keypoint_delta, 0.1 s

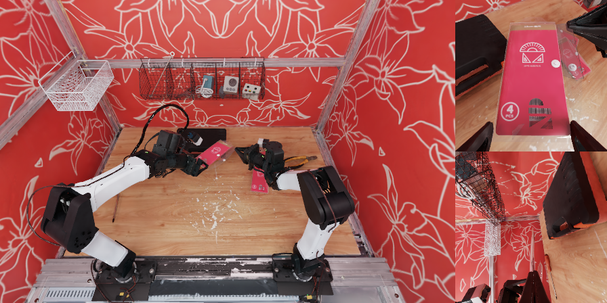R 41 670 613, -74 15 66, 10 99 -11, 1. L -120 667 543, 55 67 50, 75 -14 -64, 80. Camera 848, 0 74 67, 100 0 0

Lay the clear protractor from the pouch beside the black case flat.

R535492474500504499499495500 L500499500469506526531495474
